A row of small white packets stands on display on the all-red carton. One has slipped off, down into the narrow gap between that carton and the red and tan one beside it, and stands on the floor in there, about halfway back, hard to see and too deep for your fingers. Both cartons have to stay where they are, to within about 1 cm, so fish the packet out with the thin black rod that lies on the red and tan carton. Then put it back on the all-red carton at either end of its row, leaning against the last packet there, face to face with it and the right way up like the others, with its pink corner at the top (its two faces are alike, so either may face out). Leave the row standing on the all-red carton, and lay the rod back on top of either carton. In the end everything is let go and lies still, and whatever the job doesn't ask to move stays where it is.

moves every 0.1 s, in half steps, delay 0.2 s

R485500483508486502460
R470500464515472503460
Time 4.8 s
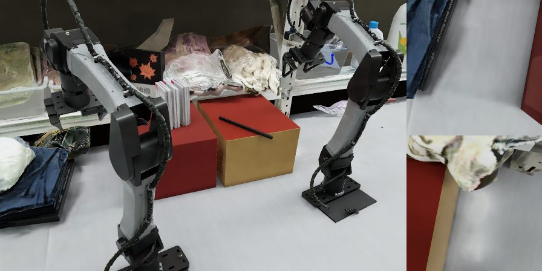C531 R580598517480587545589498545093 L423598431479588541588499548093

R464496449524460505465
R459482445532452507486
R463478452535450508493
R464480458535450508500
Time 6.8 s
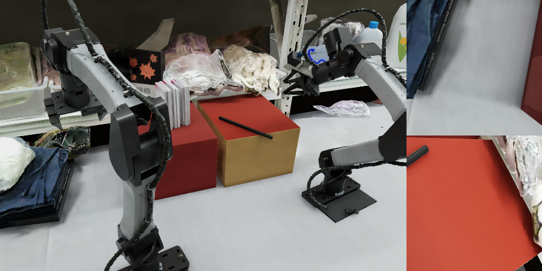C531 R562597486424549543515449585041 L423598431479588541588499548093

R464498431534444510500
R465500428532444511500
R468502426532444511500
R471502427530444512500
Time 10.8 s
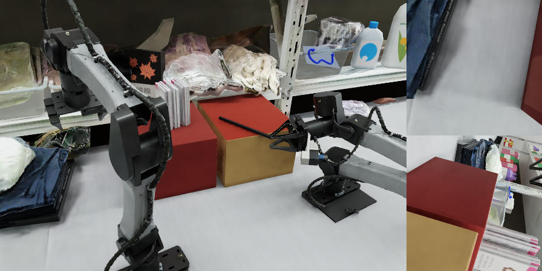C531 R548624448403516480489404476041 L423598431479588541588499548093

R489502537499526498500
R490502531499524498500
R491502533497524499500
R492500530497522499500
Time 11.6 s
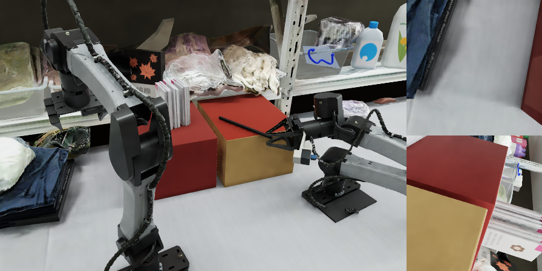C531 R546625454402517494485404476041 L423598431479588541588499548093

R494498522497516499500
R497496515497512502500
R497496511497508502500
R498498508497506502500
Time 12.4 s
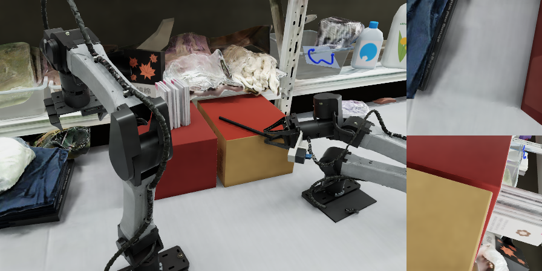C531 R545625457401517502483404478041 L423598431479588541588499548093

hold
hold
hold
R499500498501498497460 L523498496497514506460
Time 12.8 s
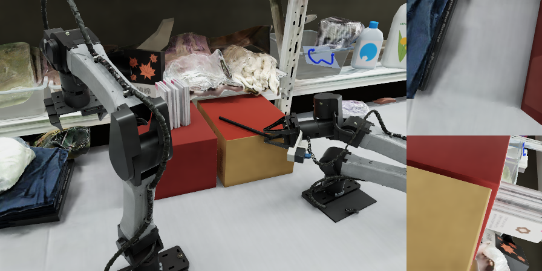C531 R545625458401516503484404479041 L423598431479588541588499548093

R499500498501498497460 L545496494494528513460
R499500498501500497482 L560496493492542518470
R502500499502500499490 L565494488491546521491
R502500499502500499490 L557498487490546522495
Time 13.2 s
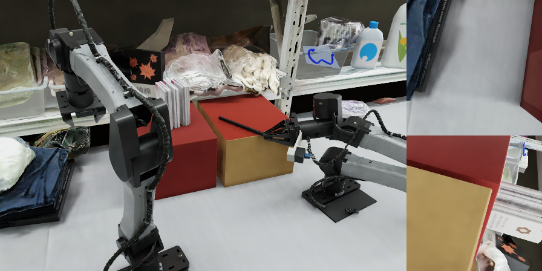C531 R545625458401516503483404479011 L427598432480588542591502541052

R502500499499500498490 L553504492486546524500
L547512498485548522500
L544514500484548523500
R501472502497502499490 L539512503485546522500
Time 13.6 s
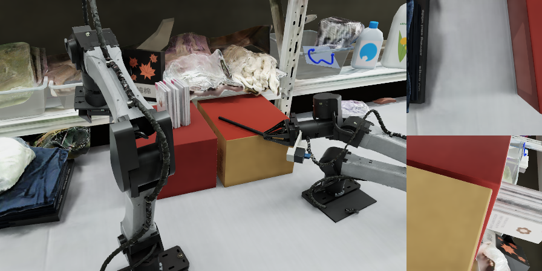C531 R544625458401516503483404479011 L435597432481587545597511520046

R500446504493506500490 L537512508486546524500
R495428512482514501490 L537512511486546524500
R489422518475522505490 L537514516487548526500
R487428521467528507490 L535512521489548525500
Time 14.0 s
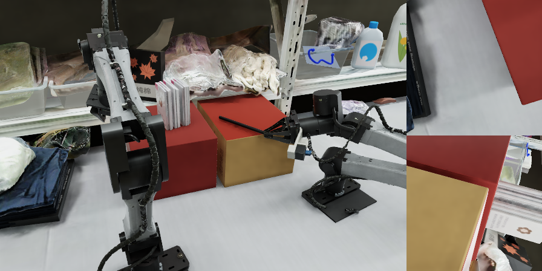C531 R545622458402519504481404481012 L443600434483589543597523491046

R488434528460532507490 L535516524489546525500
R488436535458536508490 L534518527489546525500
R489434537457538509490 L537520527489546525500
R485434534458536511490 L537520527489546525500
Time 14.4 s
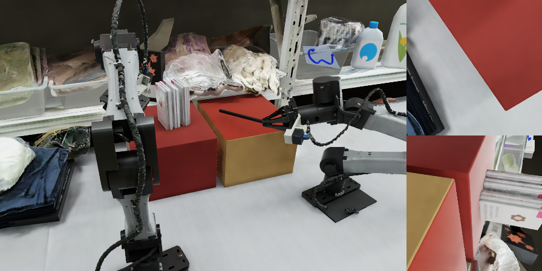C531 R542613459403521509478402498012 L450602437484589543588532466046

R484434532456536512490 L538518526489546525500
R483434531456536512490 L539518524490546527500
R482434529456534512490 L543520522488546528500
R479434528457534513490 L542520517488546528500
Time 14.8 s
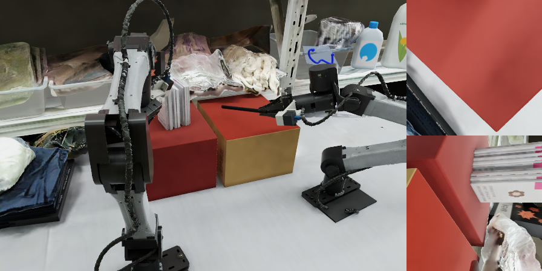C531 R539605463405525519479404521012 L457604441485590542573539444046

R478436529457534513490 L544520516490546527500
R476440526457534513490 L542522513490546527500
R474440527457534513490 L543520510491546528500
R473440525457536513490 L545520506491546528500
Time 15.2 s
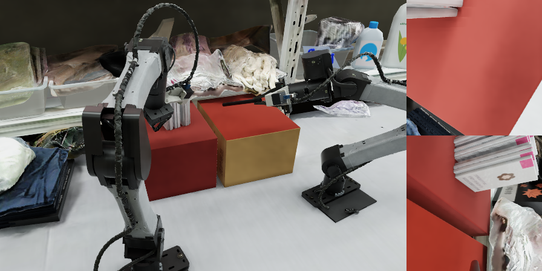C531 R536598467408530527484411542012 L465607444485590542552543426046

R474442527458536515490 L546520503491546528500
R473444525458538515490 L544520500491544528500
R472448528459538517490 L542520496492544530500
R472448528460540519490 L541520495492544530500
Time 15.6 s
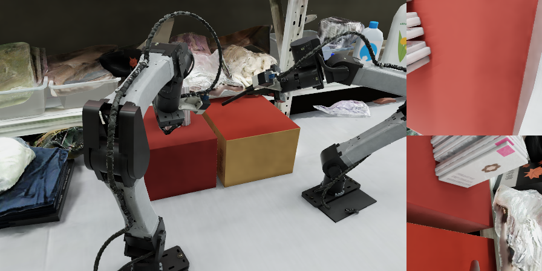C531 R530592470413535534492421561012 L474610445484589542526545415046

R470450529460540519490 L542520492492544530500
R472452528463542519490 L540520489493544532500
R473448529464542521490 L539522487493546532500
R474452531466544522490 L538522485493546532500
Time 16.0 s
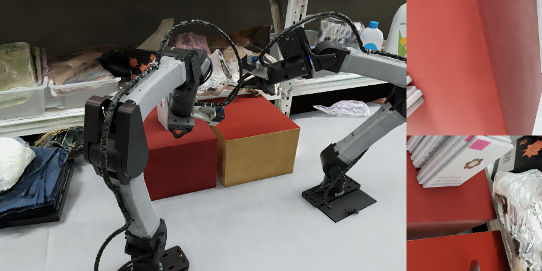C531 R525589474419541541502432573012 L481612444483589543503544410046

R475456533468544521490 L538522485496544533500
R474462531469544523490 L538524482496544533500
R474462531472546523490 L537524481497544534500
R475464533473548525490 L536526482497544534500
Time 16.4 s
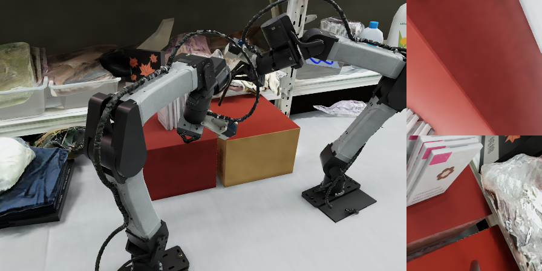C531 R519584479426545550522447582012 L490615441483587546472541413046

R476464535476548526490 L536528482497544534500
R477468536476550526490 L536532482498542536500
R479470535478550526490 L537534481498542536500
R476472535481550527490 L542538480499542538500
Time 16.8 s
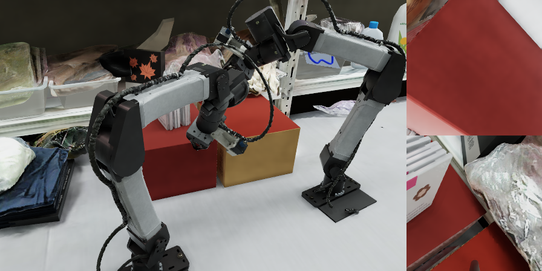C531 R515581482433548557539457581012 L496618438482585549450535421046

R478476534484550528490 L542540480501542537500
R476480535486550527490 L544546479501542537500
R477484536487552529490 L544550479502542536500
R476488535489550529490 L544554479502540536500
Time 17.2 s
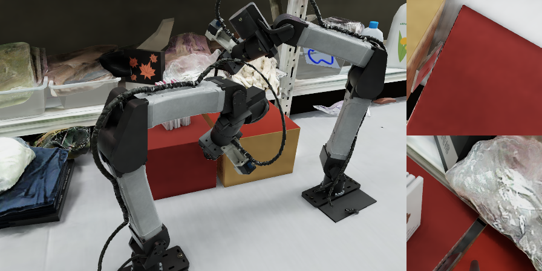C531 R510579487443549566559469574012 L505624435481583553428525435046

R481492532493546527490 L540554481503536533500
R486490527495540524490 L532546484505528529500
R490488522499534522490 L522538487505522525500
R492488518499530519490 L516530491505518520500
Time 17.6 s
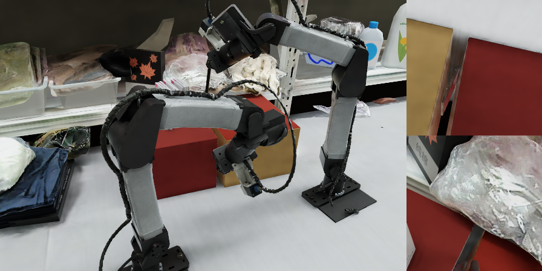C531 R505581492455549574577480560012 L514633431482580558412513455046

R495490515501524518490 L509526492504514519500
R494490513502522515490 L505524493503512517500
R494490510503518512490 L503520494503510517500
R494488510503516512490 L499520494503510517500
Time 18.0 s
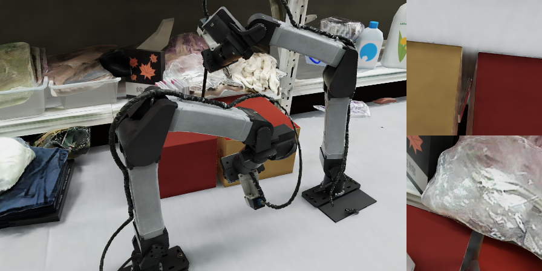C531 R503581494461549578585486551012 L519638429482577561407508463046

R496488509504516511490 L499518494503510517500
R496488509504514511490 L496518493502508515500
R494488510504514511490 L498518492502508515500
R495488507503512510490 L493514495502506515500
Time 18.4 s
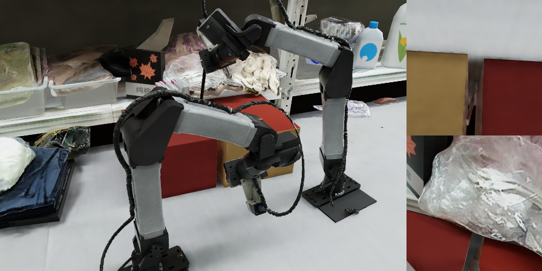C531 R502582495464549579587488547012 L521640428483576562406506467046

R497488506505510509490 L491510496501504513500
R499486505505508509490 L487506498501502513500
R500486504506508506490 L486506499500502512500
R500488504506508506490 L486506499500502512500
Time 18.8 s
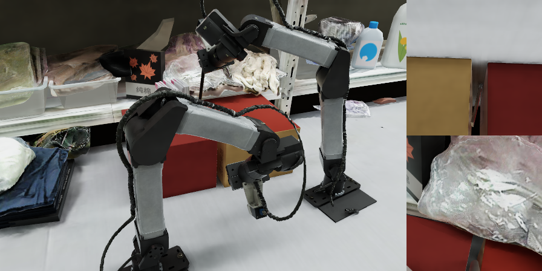C531 R502582496465548580589490545012 L522642427483576563405504469046

R500486504506508506490 L487504498500502512500
R499490503504506507490 L487504498500502512500
R499492503503504505490 L487504498499502510500
R498494501 L489502497500502507500
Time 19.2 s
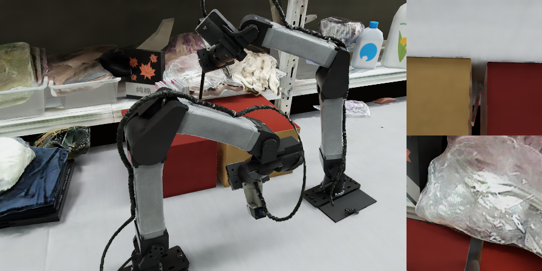C531 R502582496466547581590490543012 L522642427483575564405503470046

R498496501 L492500498
R497498499 L496498498
hold
hold
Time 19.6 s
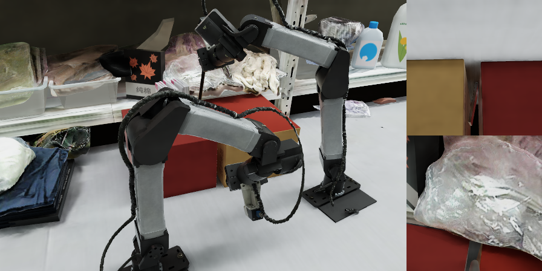C531 R502581496467545583591491541012 L520643427480574564404499471046

hold
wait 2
R500510500499498503490
R501520497
R503528498
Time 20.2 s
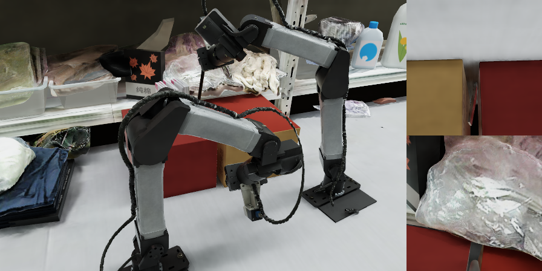C531 R502580496467545583591492541012 L520643427479574564404498471046

R508520498
R510508497501498509490
R511502498500498512490
R505510509499498510490
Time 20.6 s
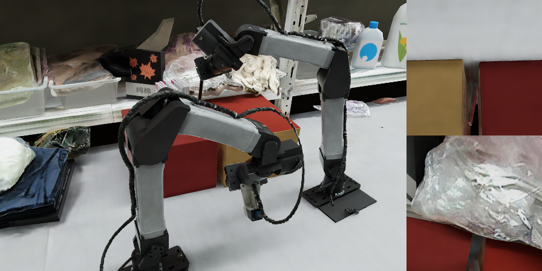C531 R501588496468546583591489541012 L520643427479574564404498471046

R499520519497498506490
R494536538493498504490
R489546553489498502490
R490536547489496502490
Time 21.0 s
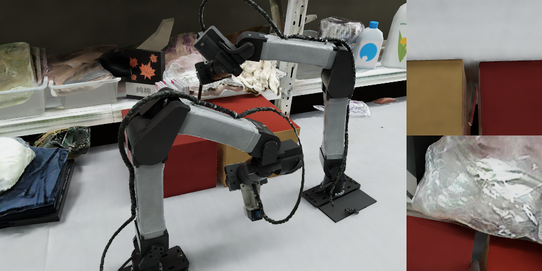C531 R500592497467546583591491541012 L520643427479574564404498471046

R485544546490494499490
R479564544488492495490
R480564537489494493490
R486576540489496488490
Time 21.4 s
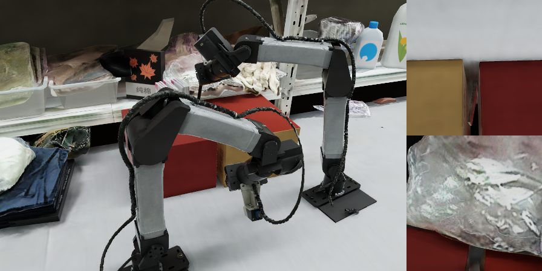C531 R500595504467547582592495539012 L520643427479574564404498471046

R492580537487496486490
R496566530489494488490
R501570530487496486490
R502574527487496486490
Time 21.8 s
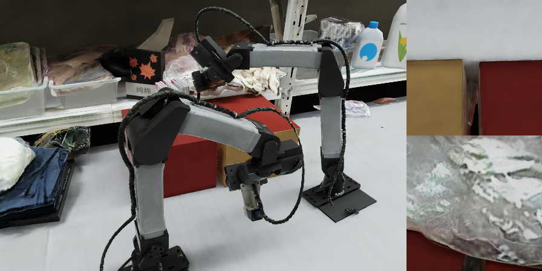C531 R498606511470553579592493539012 L520643427479574564404498471046

R505576520490496487490
R508580514490496487490
R510562506490496487490
R512546500489498488490
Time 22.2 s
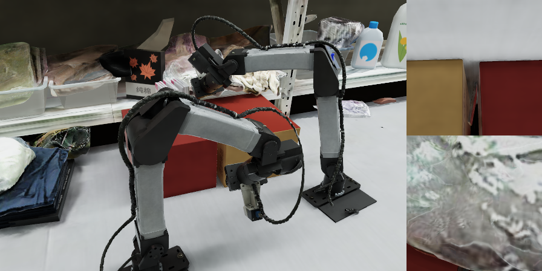C531 R498613514471556577591493540012 L520643427479574564404498471046

R514532496487498489490
R517528493484498488490
R519524489481498488490
R518520487481500488490
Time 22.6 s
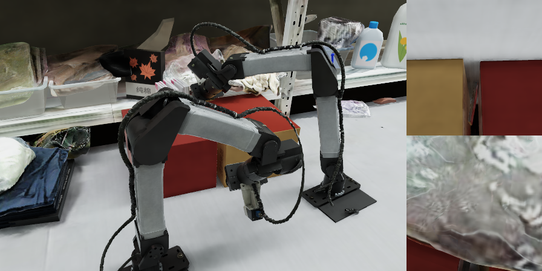C531 R497618513471559575591492541012 L520642427480574564404499471046

R520518486480500486490
R519520484480500486490
R521522481480498486490
R523522480479498487490
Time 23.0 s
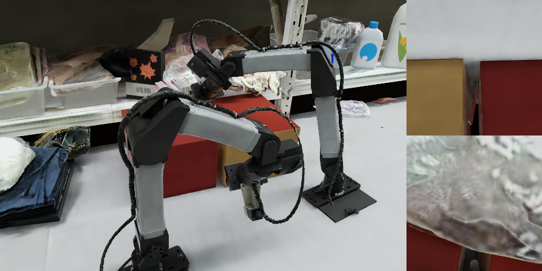C531 R498619512472564571591493542012 L520642427480574564404499471046

R523522473479498487490
R523520468479498487490
R528520456483498487490
R531522445486498487490
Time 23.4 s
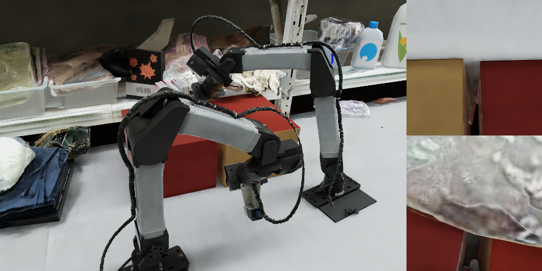C531 R499619510473569567590494542012 L520642427480574564404499471046

R534520434487498486490
R539514431490500490490
R543502435494502494490
R547492438
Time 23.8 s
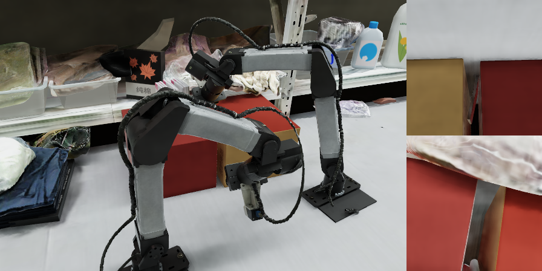C531 R500622502475573563590493544012 L520642427480574564404499471046

R546488441
R546490443
R547494445498504497490
R548496447498506497490
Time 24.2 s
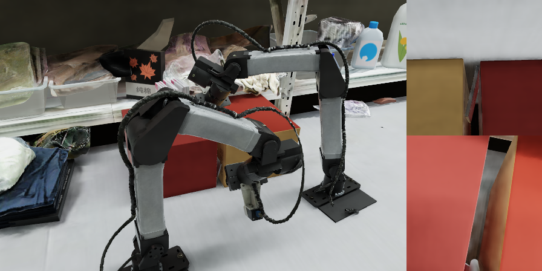C531 R502622493475574562589493545012 L520642427480574564404499471046

R546496448500506496490
R547496450500506496490
R546496452500506496490
R548498456499506494490
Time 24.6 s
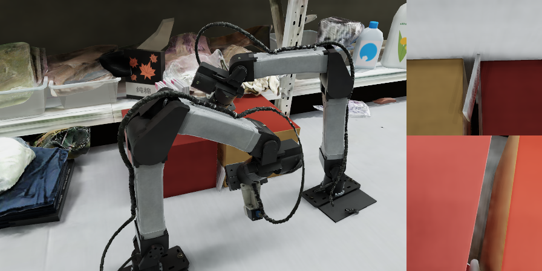C531 R505622482474575561589494545012 L520642427480574564404499471046

R548496458500506496490
R548496458501504495490
R547496461501504495490
R545496462501504495490
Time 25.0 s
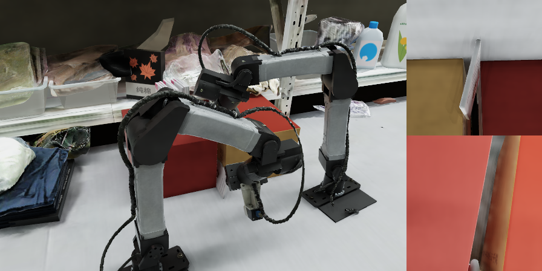C531 R507622474474575561589494544012 L520642427480574564404499471046

R541496479500506493490
R538498494500506493490
R519462517514504504490
R501426530526504513490
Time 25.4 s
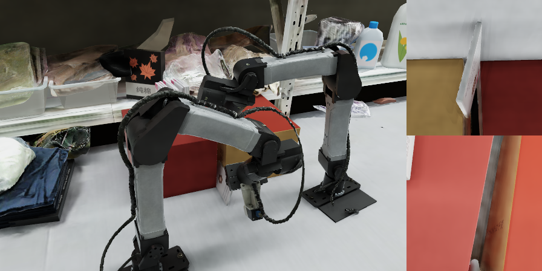C531 R510622467474575561589494545012 L520642427480574564404499471046

R497384539535502517490
R494352541538500517490
R499340542539500515490
R501338541538500513490
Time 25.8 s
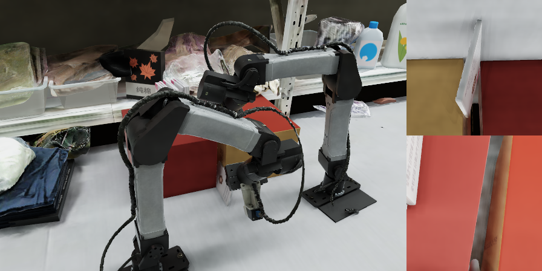C531 R508614470472568568590495542012 L520642427480574564404499471046

R503346540537502511490
R500358539536502507490
R502408531527502503490
R503454521518502499490
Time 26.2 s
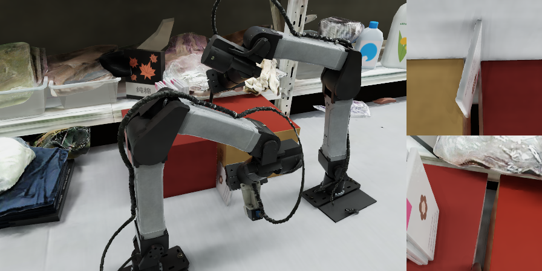C531 R507589475465552578590496543012 L520642427480574564404499471046

R508490514509502492490
R509500511507502492490
R508500509505502493490
R508502509505502493490
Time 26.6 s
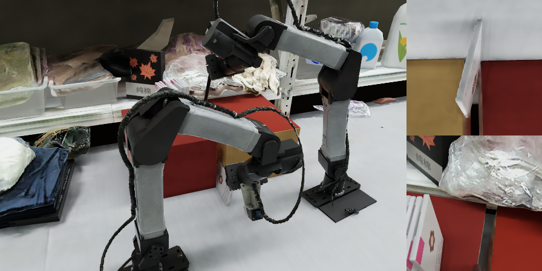C531 R506580476463545581590497543012 L520642427480574564404499471046

R507502508505502493490
R507502508503502494490
R506504506
R503502505
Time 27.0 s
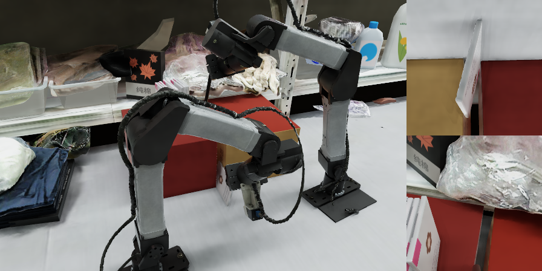C531 R507580477464544582590495542012 L520642427480574564404499471046

hold
hold
hold
hold
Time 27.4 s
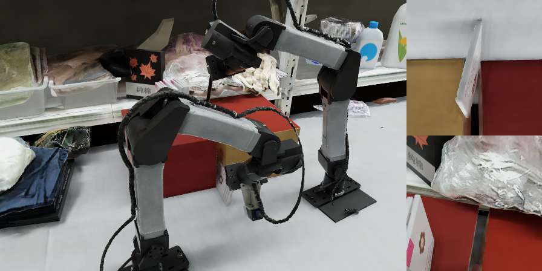C531 R507580477466544583591492542012 L520642427480574564404499471046

R516490523491502512490 L499502505495498499500
R532484546482502524490 L499504510490498499500
R532484544480502525490 L499504510490500499500
R542478540476498535490 L496508514487500501500
R539476535473494541490 L495512515484500500500
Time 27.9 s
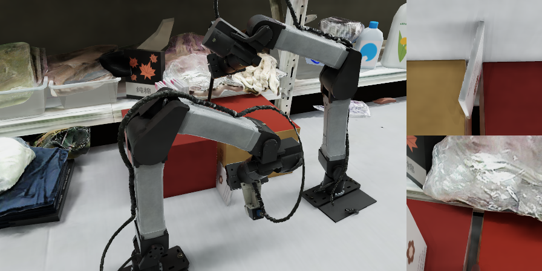C531 R510580483468546583592495538012 L521642427481576563404500471046

R527492523475492533490 L497510511487500501500
R529496530473492537490 L498510513484500500500
R529502527471490542490 L498514513482502501500
R518506515476488535490 L497514511485500502500
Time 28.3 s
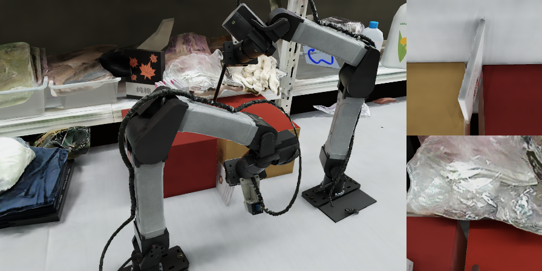C531 R519578492465549580593512533012 L520642429481579558405499470046

R526502517475488540490 L495518512483502503500
R525502515474488547490 L497520511479502503500
R536518518470488552490 L495522515477502504500
R542516520469490558490 L496524516477502504500
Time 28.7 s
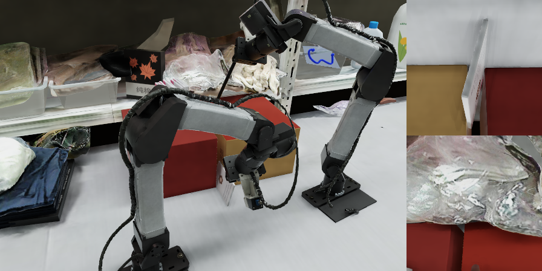C531 R526580498461552576592526530012 L520642431483582554405500470046

R533514509472488563490 L494528513474502506500
R525514504473486564490 L493530511474502506500
R520516498473484564490 L491530512472502504500
R517516497474486566490 L490532510472504504500
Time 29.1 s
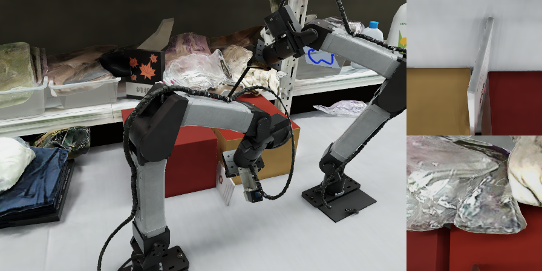C531 R541588506454554570585549518012 L521642435485587547405500470046

R515514494475486565490 L489534509474504506500
R516514491476486567490 L491536508475504505500
R517514490478486566490 L491540505479504508500
R519516489479486563490 L490540503482502506500
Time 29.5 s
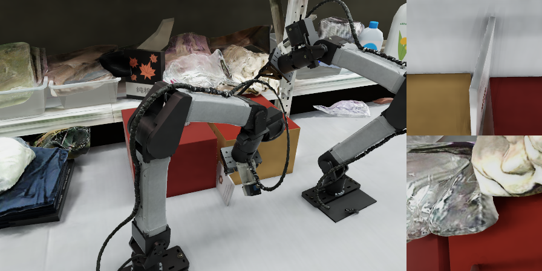C531 R551597509445552565571570504012 L520643438486591540405498470046

R520516483481486562490 L490540503485502506500
R524518481482486561490 L491540505489502504500
R526520473484486560490 L491542505491502505500
R525520467488486558490 L491546505491500505500
